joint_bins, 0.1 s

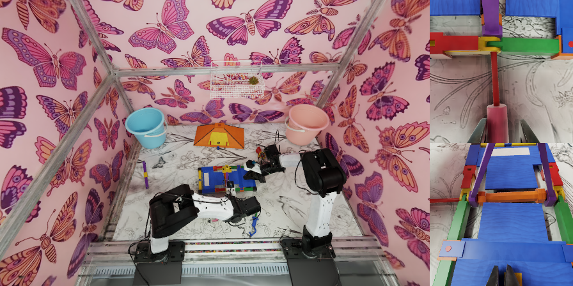R joints 13 118 62 -22 -54 -74, 326 -90 31, -6 83 -56, 100 6 -2, 5. L joints -73 107 59 -30 -30 -71, 189 -2 23, 53 -1 -85, 4 -100 3, 28. Camera -118 65 872, 63 0 -78, -2 -100 -2

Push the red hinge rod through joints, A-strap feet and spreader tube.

129 129 135 121 128 127 0 124 127 127 126 127 124 75
